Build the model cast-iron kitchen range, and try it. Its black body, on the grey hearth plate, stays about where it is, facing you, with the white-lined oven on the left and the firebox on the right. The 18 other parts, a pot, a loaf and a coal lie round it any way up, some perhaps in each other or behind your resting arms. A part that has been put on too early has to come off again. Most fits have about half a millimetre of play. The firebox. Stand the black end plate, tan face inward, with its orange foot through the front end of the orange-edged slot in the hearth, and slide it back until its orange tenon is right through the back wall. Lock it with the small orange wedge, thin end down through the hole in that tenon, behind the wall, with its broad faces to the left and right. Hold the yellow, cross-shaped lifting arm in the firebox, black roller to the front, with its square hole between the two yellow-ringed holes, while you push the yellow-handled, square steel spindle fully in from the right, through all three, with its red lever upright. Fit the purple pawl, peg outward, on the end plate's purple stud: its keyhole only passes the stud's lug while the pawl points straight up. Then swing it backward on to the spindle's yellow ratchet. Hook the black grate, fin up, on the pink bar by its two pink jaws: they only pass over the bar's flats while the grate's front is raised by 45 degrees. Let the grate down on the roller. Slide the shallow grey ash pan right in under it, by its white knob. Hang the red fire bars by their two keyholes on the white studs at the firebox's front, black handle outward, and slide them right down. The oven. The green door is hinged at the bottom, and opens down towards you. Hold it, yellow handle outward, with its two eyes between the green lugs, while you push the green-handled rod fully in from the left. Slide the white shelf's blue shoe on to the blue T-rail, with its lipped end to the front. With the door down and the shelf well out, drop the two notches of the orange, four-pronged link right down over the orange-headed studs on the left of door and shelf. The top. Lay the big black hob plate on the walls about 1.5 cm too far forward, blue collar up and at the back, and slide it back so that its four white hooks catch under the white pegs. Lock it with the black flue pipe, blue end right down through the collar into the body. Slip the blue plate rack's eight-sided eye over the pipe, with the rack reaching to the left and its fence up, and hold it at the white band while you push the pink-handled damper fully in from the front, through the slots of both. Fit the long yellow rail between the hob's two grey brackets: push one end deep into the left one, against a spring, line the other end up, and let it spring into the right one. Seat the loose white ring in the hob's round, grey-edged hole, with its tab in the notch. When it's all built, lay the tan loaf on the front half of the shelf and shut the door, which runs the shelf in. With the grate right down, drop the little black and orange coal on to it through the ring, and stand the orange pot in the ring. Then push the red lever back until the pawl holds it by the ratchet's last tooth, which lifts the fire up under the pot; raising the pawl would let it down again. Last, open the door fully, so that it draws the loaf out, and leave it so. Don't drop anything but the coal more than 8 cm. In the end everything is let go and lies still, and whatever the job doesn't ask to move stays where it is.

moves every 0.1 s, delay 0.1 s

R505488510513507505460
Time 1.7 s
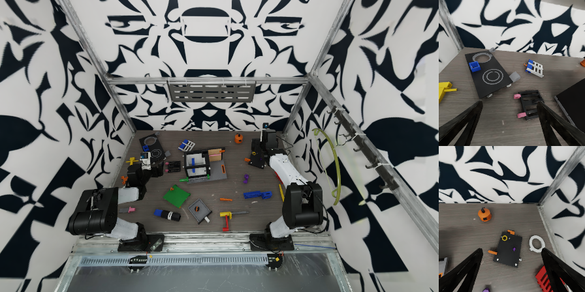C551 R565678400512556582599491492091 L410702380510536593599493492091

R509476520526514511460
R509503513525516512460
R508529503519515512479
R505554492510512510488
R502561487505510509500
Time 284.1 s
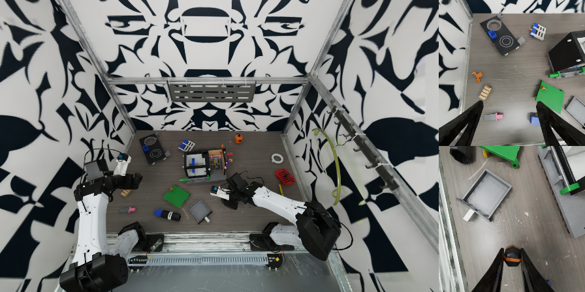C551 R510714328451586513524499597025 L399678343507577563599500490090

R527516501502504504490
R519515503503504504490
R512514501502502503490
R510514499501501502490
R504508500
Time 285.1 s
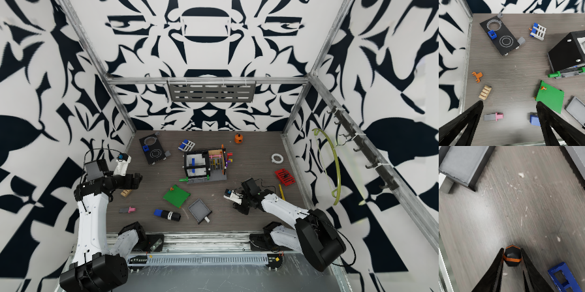C551 R524724326452587513534504594025 L399678343507577563599500490090

R499498502503499501490
R499498502
hold
hold
hold
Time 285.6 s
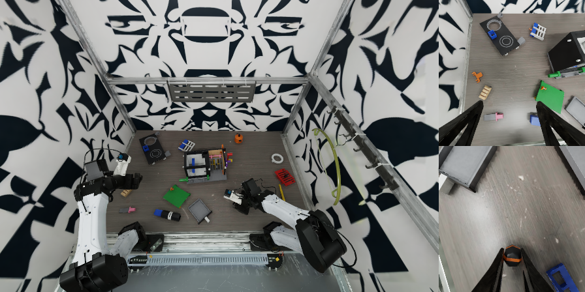C551 R524724327451586515533502594025 L399678343507577563599500490090

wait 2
R499502502
R498504504502500501490
R499507503
R501510500500500500490
R501508500
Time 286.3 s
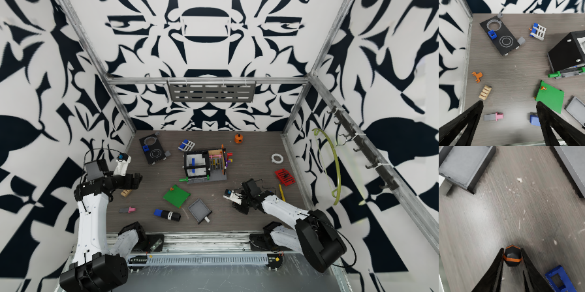C551 R523725327450585517533501594025 L399678343507577563599500490090

R500507500498500499490
R500508499
R501508498
R501506498
R501504499
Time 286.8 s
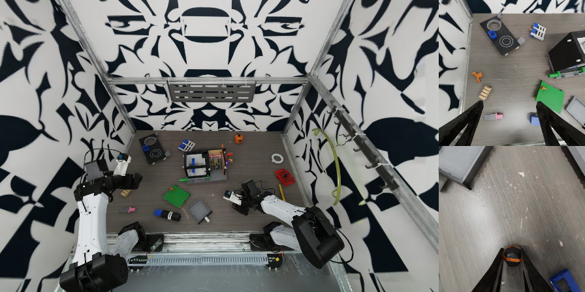C551 R524727327451586516533502594025 L399678343507577563599500490090

R500503500
R500503500
R501503499
R501503499
R500502499
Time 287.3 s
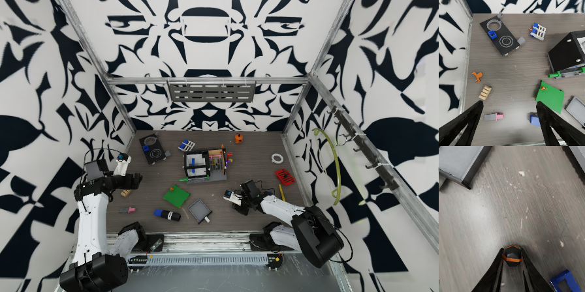C551 R523728327451586516533502594025 L399678343507577563599500490090

hold
hold
hold
R500500499499500500514
R501500499499500499514
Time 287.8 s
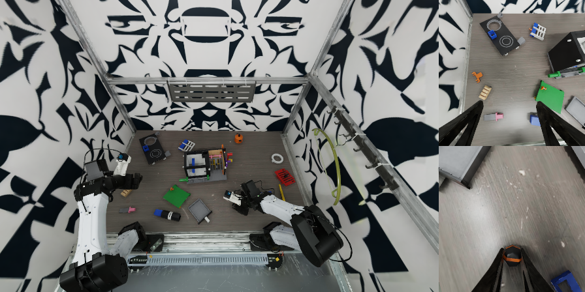C551 R523728327451586515533502594025 L399678343507577563599500490090

R501500499499500500513
hold
hold
hold
hold
hold
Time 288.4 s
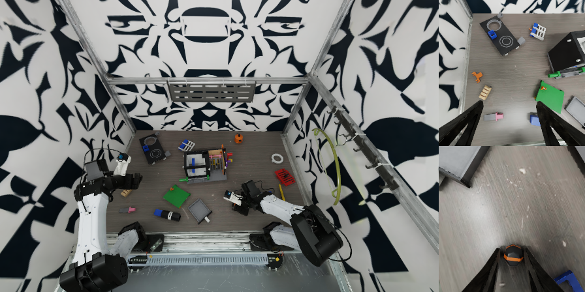C551 R524728326451586515533503594038 L399678343507577563599500490090

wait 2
R508498487496498497500
R516496474490496494500
R519486479492498495500
R517477489496502497500
R516475500497512496500
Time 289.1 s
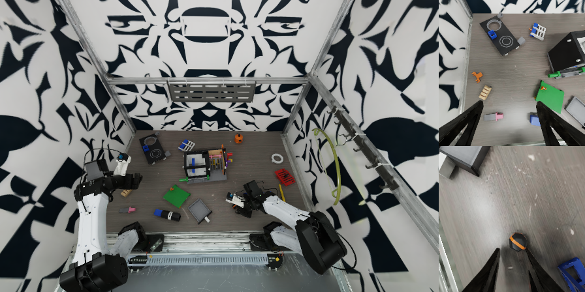C551 R528726322454588509533507594038 L399678343507577563599500490090

R515477504496521493500
R505479505495527490500
R496479506495532488500
R478476504499531491500
R467475505502532493500
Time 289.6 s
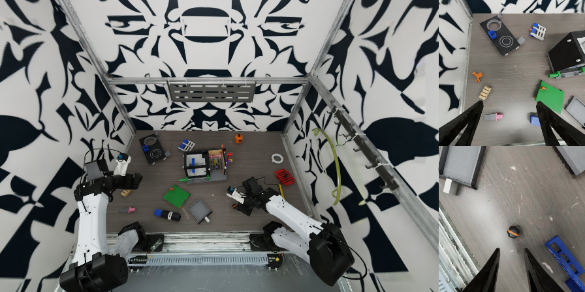C551 R527716322463592515550507586038 L399678343507577563599500490090

R458479498505529497500
R453481494507527500500
R453485489509524503500
R453487488510522506500
R456490487510520509500
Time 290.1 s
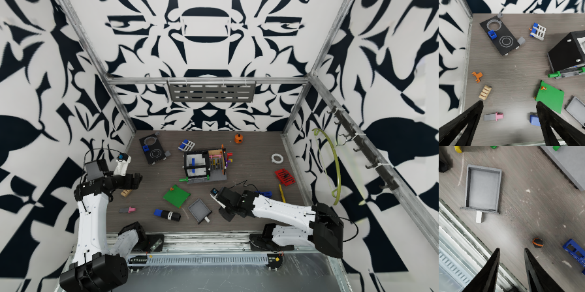C551 R508710314470593522564502576038 L399678343507577563599500490090

R458492487509518512500
R461494487508515513500
R462496487508512513500
R472502491507508508500
R482508494506505504500
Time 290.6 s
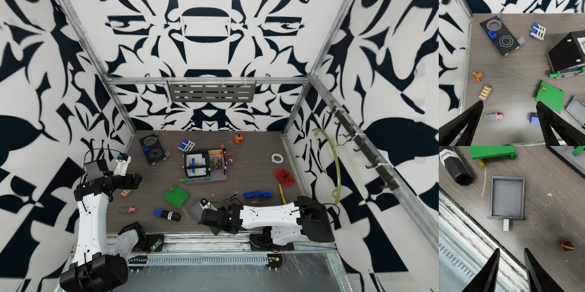C551 R496712303468590529571502571038 L399678343507577563599500490090

R489504501505504503500
R492499504505504504500
R493497506505504504500
R494497506505504503500
R495497506505503503500
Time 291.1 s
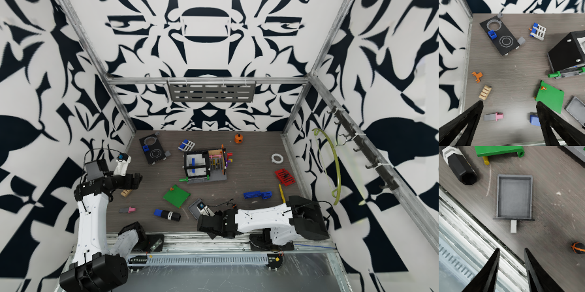C551 R493714302467590530572502570038 L399678343507577563599500490090

R496497506505503503500
R496498505504502502500
R498499504503502501500
R500500502
hold
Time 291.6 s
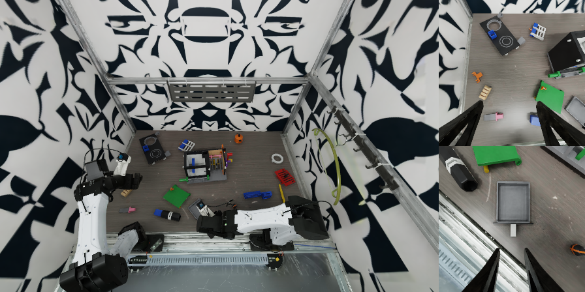C551 R492713303466587535573501568038 L399678343507577563599500490090

hold
hold
hold
R493508504499499502500
R487514508499498504500
R488514508499498504500
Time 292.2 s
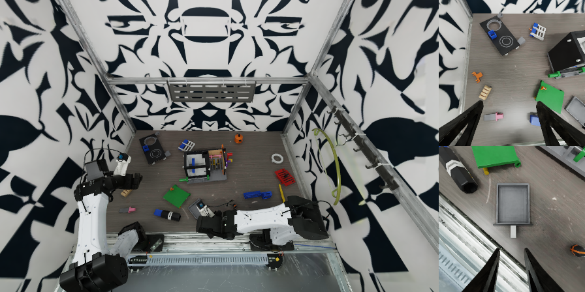C551 R491714303465587536574502568038 L399678343507577563599500490090

R491516508499498503500
R492514507499498502500
R493516507
R496513505
R496511504
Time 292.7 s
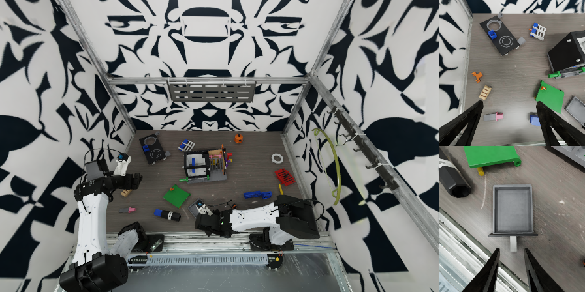C551 R489720307464586537574502567038 L399678343507577563599500490090

R496509503
R497511503499498500500
R498512503
R499511503498499499500
R499511503
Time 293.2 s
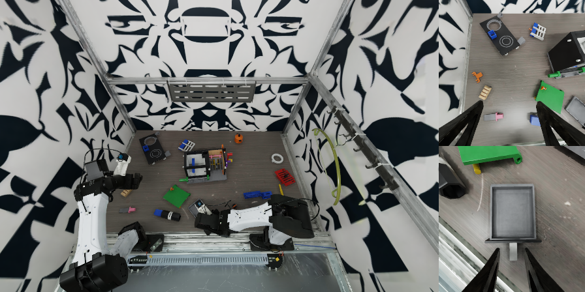C551 R488723308464586537574502567038 L399678343507577563599500490090

R499509502
R499506501
R500504500
R501503500
R501504500
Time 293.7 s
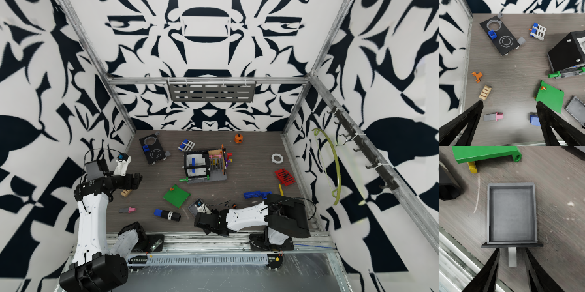C551 R487725309464586537575503566038 L399678343507577563599500490090

R501504500
R501503499
R501502499
hold
hold
